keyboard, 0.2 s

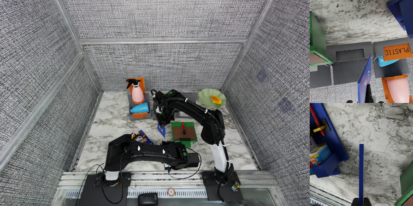R 34 708 427, -21 97 -15, 92 25 29, 4. L 50 704 314, -19 60 78, -98 -17 -10, 25. Camera 856, -1 75 66, 100 2 0

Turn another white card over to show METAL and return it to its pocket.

R> d3 r7 w12 i4 q6 j3 x4
